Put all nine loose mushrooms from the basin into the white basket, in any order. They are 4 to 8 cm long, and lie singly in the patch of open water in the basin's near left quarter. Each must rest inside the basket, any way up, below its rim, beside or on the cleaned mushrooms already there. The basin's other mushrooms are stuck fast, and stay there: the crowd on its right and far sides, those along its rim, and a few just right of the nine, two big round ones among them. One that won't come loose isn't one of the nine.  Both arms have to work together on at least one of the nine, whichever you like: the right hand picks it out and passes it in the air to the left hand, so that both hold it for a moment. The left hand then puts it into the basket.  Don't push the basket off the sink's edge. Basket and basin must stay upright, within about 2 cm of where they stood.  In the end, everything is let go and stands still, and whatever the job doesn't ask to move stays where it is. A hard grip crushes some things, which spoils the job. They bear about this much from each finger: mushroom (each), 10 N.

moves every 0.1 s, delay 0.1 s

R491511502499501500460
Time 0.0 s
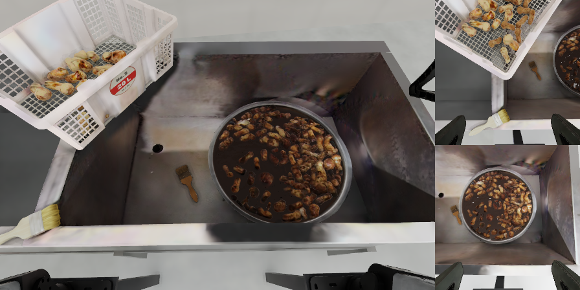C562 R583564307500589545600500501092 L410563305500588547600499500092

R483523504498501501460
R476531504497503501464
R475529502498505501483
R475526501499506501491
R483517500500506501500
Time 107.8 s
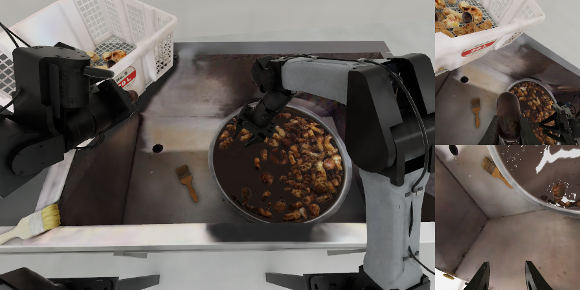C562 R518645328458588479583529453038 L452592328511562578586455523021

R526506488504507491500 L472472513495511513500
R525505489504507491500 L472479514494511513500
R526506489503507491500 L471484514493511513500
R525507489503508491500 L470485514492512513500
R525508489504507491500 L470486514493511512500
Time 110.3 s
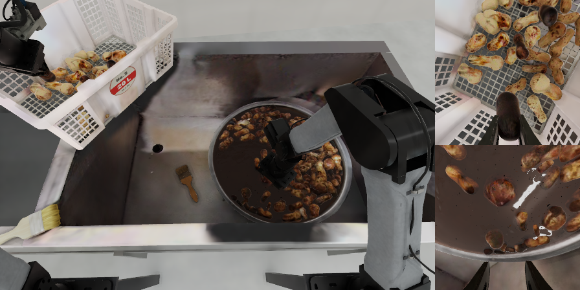C562 R544682312492600497569503428038 L396603355493593537598513487021

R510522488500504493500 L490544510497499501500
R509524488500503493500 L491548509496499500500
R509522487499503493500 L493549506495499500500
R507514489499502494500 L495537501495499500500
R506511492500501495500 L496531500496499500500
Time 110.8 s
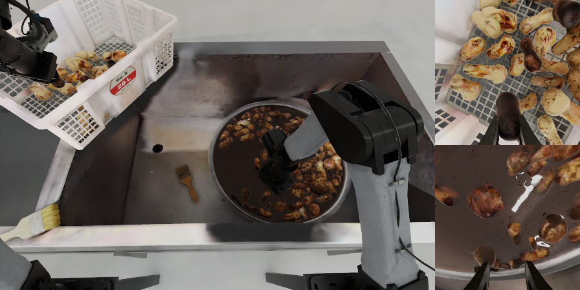C562 R546690309497600497566499425038 L393615360492592538598514487021

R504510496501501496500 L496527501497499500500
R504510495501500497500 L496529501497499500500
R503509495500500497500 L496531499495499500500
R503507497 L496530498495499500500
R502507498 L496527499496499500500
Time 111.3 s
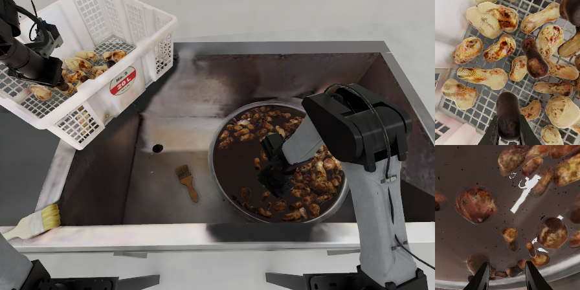C562 R547694308499600497565498424038 L393620362492593537598514487021

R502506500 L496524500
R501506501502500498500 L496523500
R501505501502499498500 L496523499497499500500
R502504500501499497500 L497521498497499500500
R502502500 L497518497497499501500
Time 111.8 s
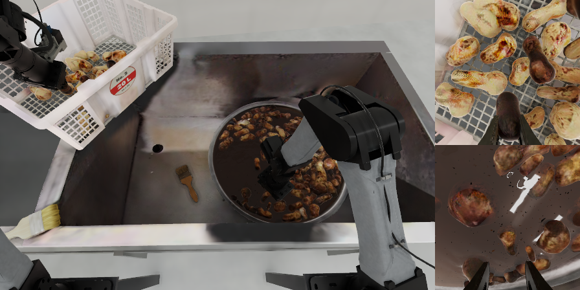C562 R547696308499600496565498424038 L392624363492593537598514486021

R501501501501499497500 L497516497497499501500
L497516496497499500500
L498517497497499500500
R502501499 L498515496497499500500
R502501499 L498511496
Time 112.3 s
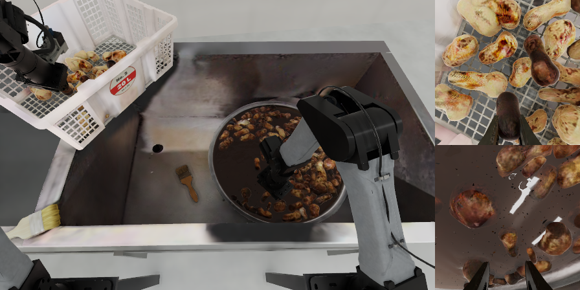C562 R547697308501600497566498425038 L392626363492593536598513486021

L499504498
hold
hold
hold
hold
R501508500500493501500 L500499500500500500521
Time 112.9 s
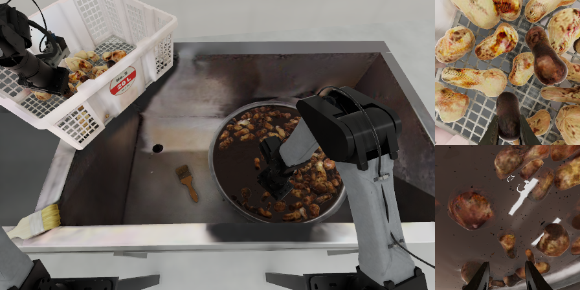C562 R548697308502600497566497425038 L392628362492594534598514487021

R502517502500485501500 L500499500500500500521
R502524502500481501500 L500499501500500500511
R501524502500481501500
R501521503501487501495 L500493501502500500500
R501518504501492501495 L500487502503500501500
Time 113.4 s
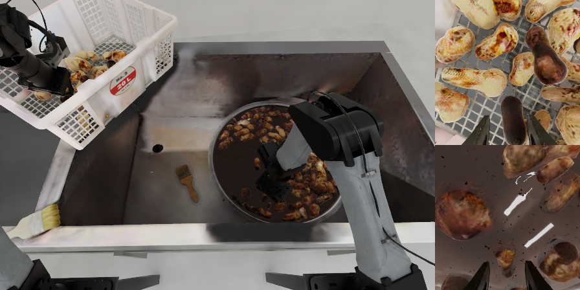C562 R548705307502600497576496435037 L392628362492594534598514487041

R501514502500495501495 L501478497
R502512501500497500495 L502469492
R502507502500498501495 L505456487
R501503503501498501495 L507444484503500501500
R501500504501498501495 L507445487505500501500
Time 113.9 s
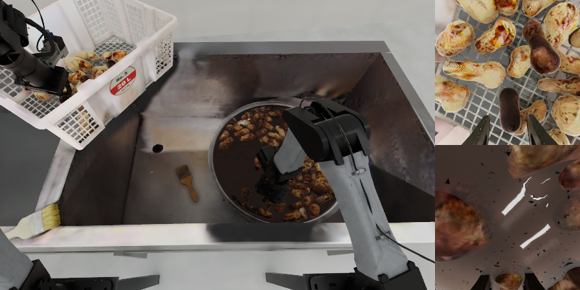C562 R548710307502600497579496438027 L392623358492595532598513486041

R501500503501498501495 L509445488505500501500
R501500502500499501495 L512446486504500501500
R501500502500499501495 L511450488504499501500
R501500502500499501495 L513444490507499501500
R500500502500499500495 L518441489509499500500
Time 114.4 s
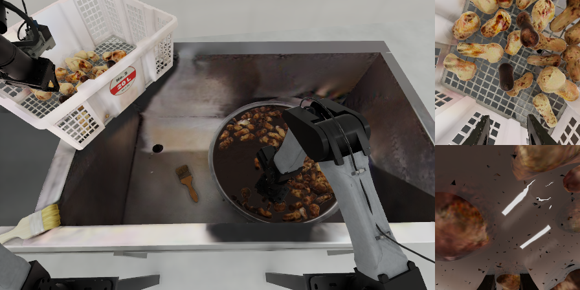C562 R548710307502600497580496440021 L394612351492595529598512487041

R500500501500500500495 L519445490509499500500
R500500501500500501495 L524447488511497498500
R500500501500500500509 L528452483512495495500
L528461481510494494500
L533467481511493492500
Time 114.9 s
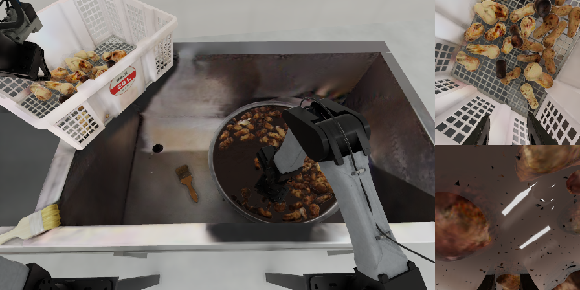C562 R548710307502600497580497440021 L400597346491593537599513492041

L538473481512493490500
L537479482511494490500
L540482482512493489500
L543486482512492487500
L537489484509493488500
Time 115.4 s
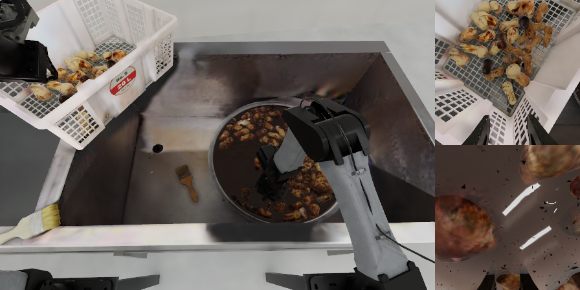C562 R548710308502600497580497440021 L411591340495587548600505501041

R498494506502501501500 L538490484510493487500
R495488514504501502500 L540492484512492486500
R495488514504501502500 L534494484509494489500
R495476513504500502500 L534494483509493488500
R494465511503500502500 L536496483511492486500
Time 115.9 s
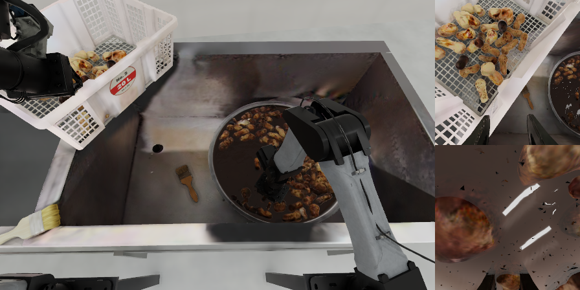C562 R548710308502600498580497440021 L425591335502581559599492509041

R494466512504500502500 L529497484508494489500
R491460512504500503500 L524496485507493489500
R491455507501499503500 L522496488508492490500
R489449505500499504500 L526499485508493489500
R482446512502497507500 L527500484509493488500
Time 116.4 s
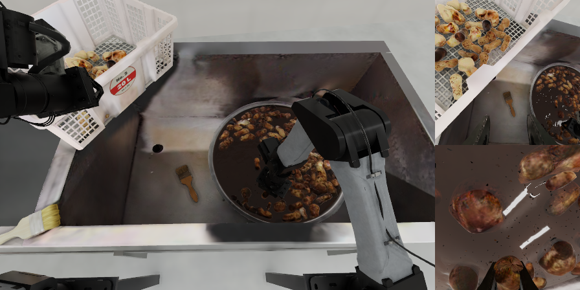C562 R547699309502600497580497440021 L437593330508574567597477513041

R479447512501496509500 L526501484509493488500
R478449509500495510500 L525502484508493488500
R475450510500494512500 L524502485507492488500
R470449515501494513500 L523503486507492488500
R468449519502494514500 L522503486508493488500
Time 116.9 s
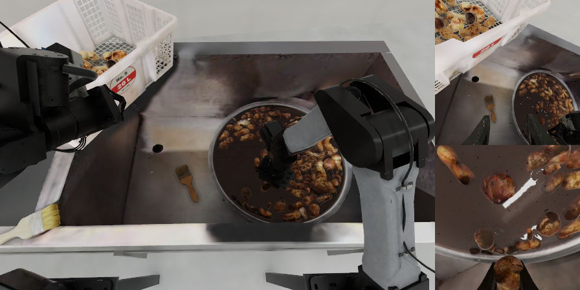C562 R543682310495599491582499443021 L449596325514564575591463515041

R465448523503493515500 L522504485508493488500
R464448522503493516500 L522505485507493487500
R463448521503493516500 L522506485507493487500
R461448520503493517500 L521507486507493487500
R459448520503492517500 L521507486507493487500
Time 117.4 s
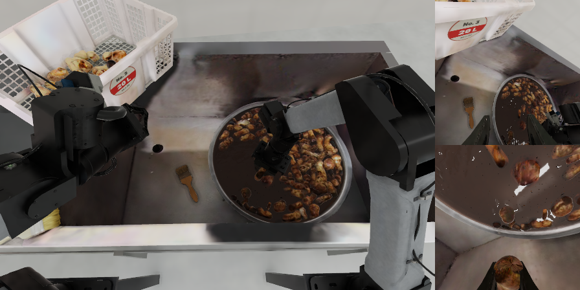C562 R535668315482597486584508447021 L460600320519553582584447514041

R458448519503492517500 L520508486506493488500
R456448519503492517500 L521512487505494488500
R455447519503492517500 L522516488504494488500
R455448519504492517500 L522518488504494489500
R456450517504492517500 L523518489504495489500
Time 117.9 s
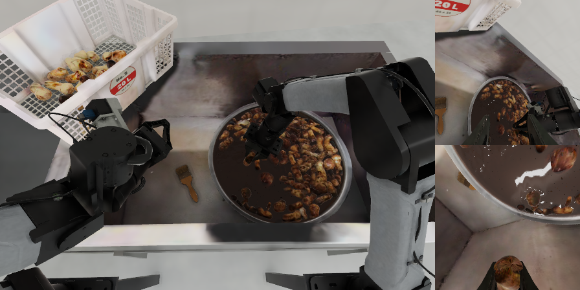C562 R524654322469593482585519452021 L472603316525540588572432511041

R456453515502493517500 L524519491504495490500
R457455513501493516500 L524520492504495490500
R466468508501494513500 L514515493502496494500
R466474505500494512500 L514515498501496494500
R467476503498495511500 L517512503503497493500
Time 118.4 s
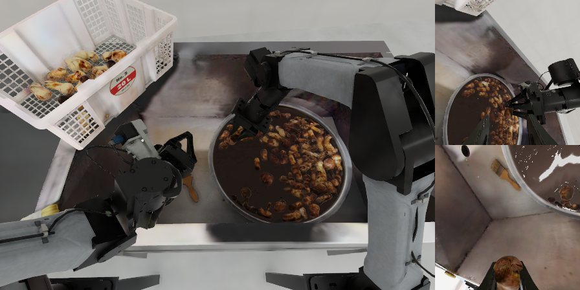C562 R512638330456588483584534457021 L482610313527531591562422508041

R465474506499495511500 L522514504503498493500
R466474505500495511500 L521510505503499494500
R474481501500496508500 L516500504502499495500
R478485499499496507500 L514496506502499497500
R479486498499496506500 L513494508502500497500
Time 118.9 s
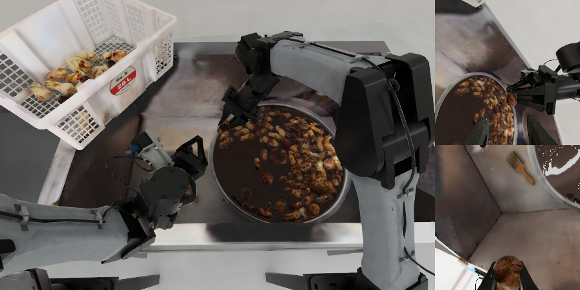C562 R504631333449584481582540460021 L487617315526527593557418508041

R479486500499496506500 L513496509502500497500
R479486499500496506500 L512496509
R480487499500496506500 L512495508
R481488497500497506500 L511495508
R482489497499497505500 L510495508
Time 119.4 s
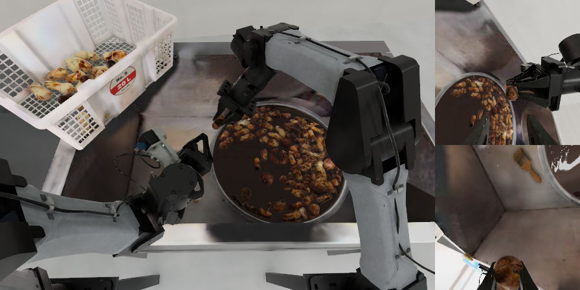C562 R501628335447582480581543461021 L491618317526526593556418508041

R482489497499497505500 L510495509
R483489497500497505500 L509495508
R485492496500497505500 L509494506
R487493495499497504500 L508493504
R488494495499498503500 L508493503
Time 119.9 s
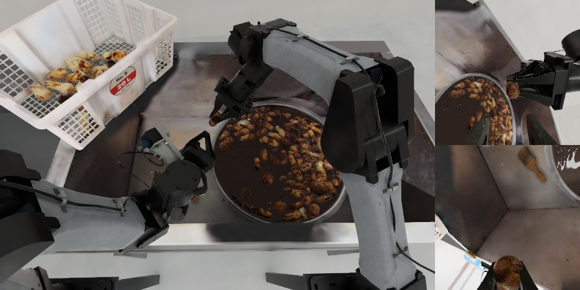C562 R499626336446582480581544461021 L491619319525526593556418508041

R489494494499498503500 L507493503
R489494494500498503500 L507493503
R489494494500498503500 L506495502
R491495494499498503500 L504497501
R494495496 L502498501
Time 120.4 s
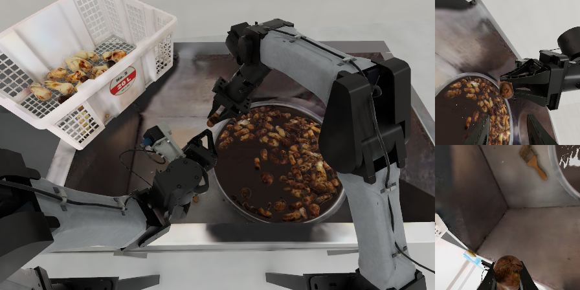C562 R497626335445581478581545462021 L493617320527525593555417507041

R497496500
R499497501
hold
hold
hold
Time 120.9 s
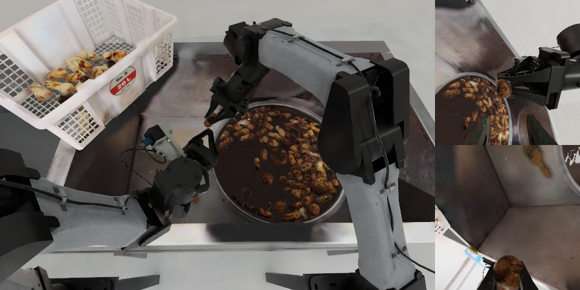C562 R496625335444580478580546462021 L493617320528525593555417506041

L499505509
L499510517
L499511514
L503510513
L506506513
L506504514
